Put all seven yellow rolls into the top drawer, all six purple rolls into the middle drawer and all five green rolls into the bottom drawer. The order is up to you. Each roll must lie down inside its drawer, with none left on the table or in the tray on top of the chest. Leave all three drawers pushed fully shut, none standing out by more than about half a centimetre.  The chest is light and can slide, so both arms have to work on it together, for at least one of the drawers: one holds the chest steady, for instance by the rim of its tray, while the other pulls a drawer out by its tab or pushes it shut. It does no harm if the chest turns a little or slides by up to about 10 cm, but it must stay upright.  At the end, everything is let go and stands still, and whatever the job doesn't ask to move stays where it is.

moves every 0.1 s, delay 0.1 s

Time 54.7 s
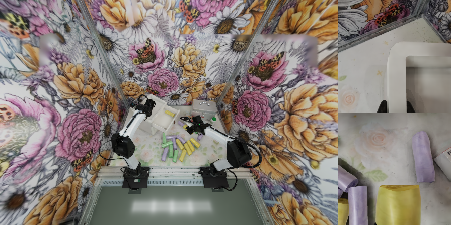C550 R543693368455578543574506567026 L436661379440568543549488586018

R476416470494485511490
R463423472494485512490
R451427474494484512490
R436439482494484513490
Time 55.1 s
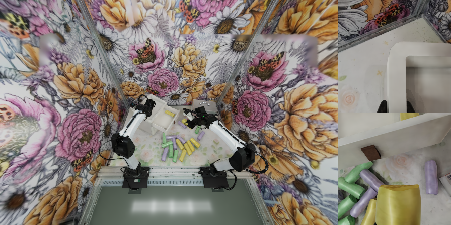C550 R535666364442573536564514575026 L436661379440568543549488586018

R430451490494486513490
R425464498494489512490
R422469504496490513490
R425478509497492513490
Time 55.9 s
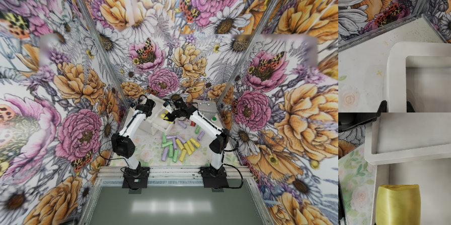C550 R491655367423562516543530585026 L436661379440568543549488586018

R488487503504498507490
R492487500503498506490
R494489499502498504490
R495490499502498504490
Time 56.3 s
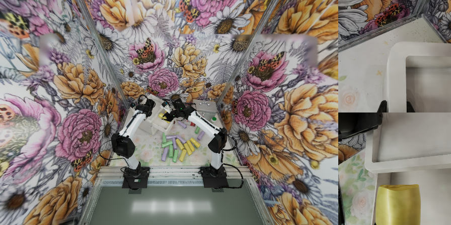C550 R488655368421559517541531586026 L436661379440568543549488586018

R495490498502498503490
R495491499502498503490
R497492499502499502490
R498493500
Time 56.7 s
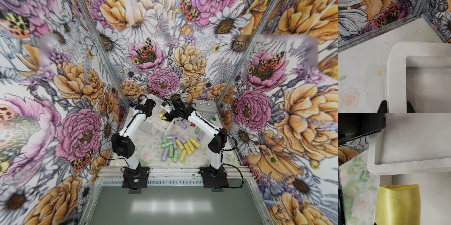C550 R487654368420558516540531586026 L436661379440568543549488586018

R499494500
R500495500
R500496500
R500497500
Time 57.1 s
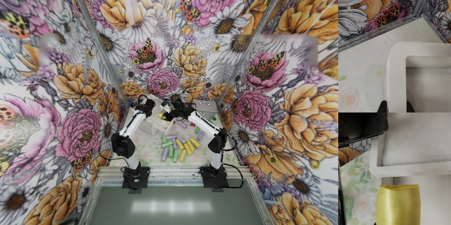C550 R487653368419557516539531587026 L436661379440568543549488586018

R500497500
hold
hold
hold
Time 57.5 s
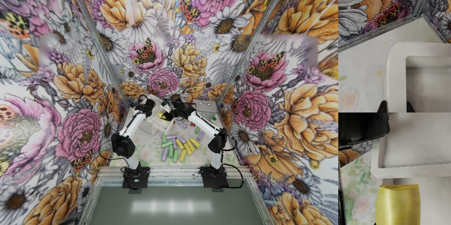C550 R486652368419556516539531587026 L436661379440568543549488586018

hold
R497510498491497501490
R493520495482494501490
R489538496480495496490
R490557497480497489490
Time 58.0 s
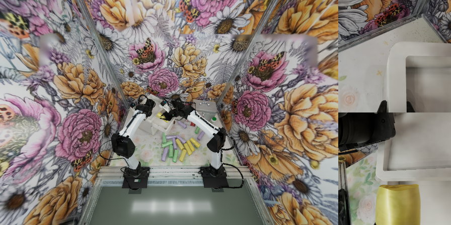C550 R485651367417555513536534587026 L436661379440568543549488586018

R494561498483499485490
R496555498486500484490
R497543496489500486490
R499536495492501488490
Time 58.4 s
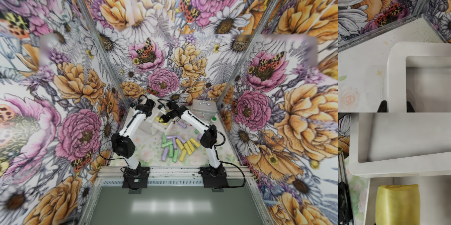C550 R480668369423564501538544581026 L436661379440568543549488586018

R502532496493501489490
R503531498493501489490
R504525500495501491490
R505522498495501493490
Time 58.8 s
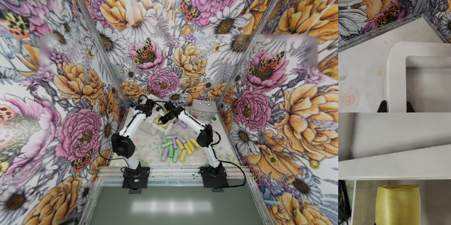C550 R478674368428569498541545580026 L436661379440568543549488586018

R507516496496501494519
R506512497497501495519
R506510497497501495515
R505509497496501495500
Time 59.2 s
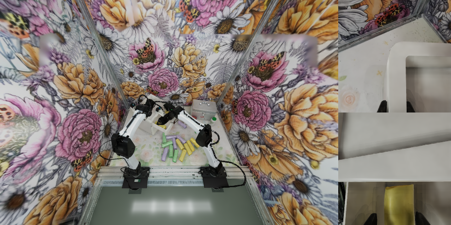C550 R478675368429570497542545579043 L436661379440568543549488586018

R506502497498501499500
R507497498500500502500
R508492497502500505500
R508478498504500509500
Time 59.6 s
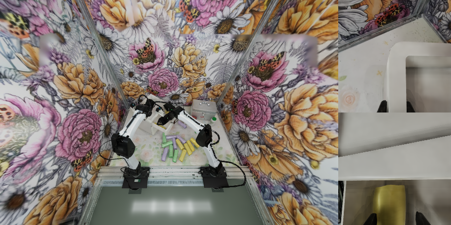C550 R479676368429571497542545579044 L436661379440568543549488586018

R508461500508500515500
R507453501510500518500
R509450503511501521500
R509448505512501523500
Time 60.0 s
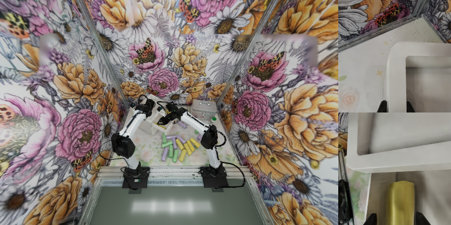C550 R480668366421562501536544582044 L436661379440568543549488586018

R510452505511501521509
R510454505510501518509
R527464498506502509505
R545475490503503501500
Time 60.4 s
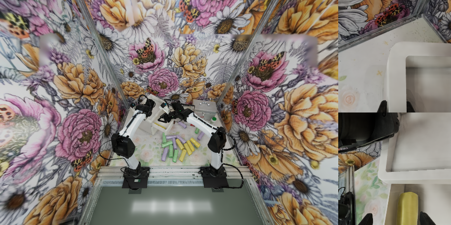C550 R482655367411546508529541587052 L436661379440568543549488586018

R568491481501506493500
R582505474500507488500
R588523470498508484500
R588535471498510481500
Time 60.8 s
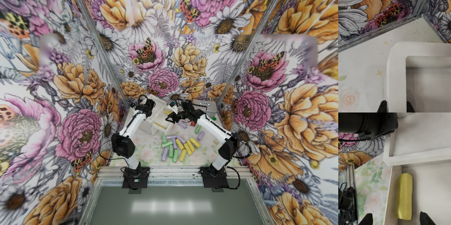C550 R501648361413547514534538586052 L435661379440568543549488586018

R585548472498511479500
R584554472498511477500
R582558472498512477500
R581560473499512478500
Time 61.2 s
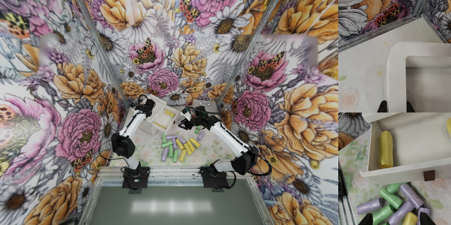C550 R527658353424560524550531581052 L435661379440568543549488586018

R578565473500512478500
R576567474500512479500
R571571477501511480500
R568573478501511481500
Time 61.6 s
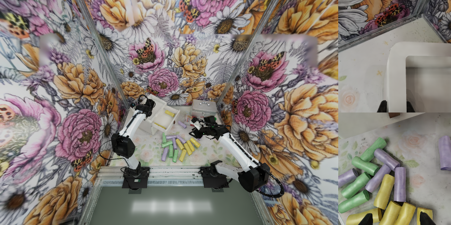C550 R550675345440572535565519573052 L435661379440568543549488586018

R557572483501509483500
R547568489503507485500
R530555498503504488500
R518545504503503490500
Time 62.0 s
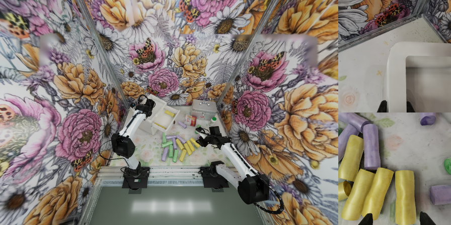C550 R566697339455580540575509566052 L435661379440568543549488586018

R510526507504502493500
R507515505503502496500
R505509500501501497500
R504508497
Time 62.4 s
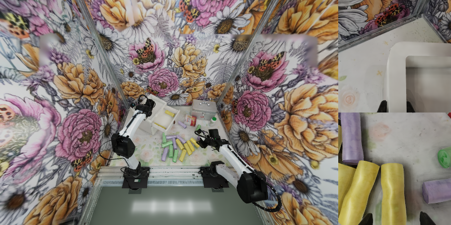C550 R569703341460580544577503564052 L435661379440568543549488586018

R504510494498500498500
R504510493497500498500
R503509493497500498500
R503506496
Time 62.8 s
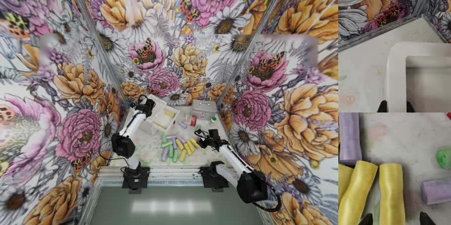C550 R570704341461581544577502564052 L435661379440568543549488586018

R502504497
R501503497
R501502497
R501502498
